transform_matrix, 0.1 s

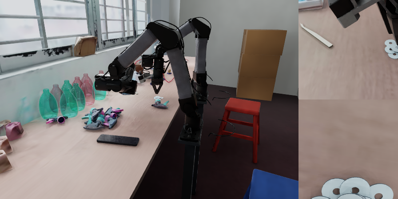R 253 -123 45, 7 -3 -100, 20 -98 4, 35. L 327 88 125, 4 -96 -28, -99 -1 -13, 31. Camera -70 1050 428, 28 -90 -34, -95 -30 0
right matrix: 0.978 0.199 0.068 0.253 0.202 -0.979 -0.028 -0.123 0.061 0.041 -0.997 0.045; gripper: 0.035
left matrix: -0.123 -0.991 0.045 0.327 -0.285 -0.008 -0.958 0.088 0.950 -0.131 -0.282 0.125; gripper: 0.031

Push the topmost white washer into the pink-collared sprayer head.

right gripper: 0.034
left matrix: -0.139 -0.989 0.044 0.326 -0.237 -0.010 -0.971 0.086 0.962 -0.146 -0.233 0.135; gripper: 0.000
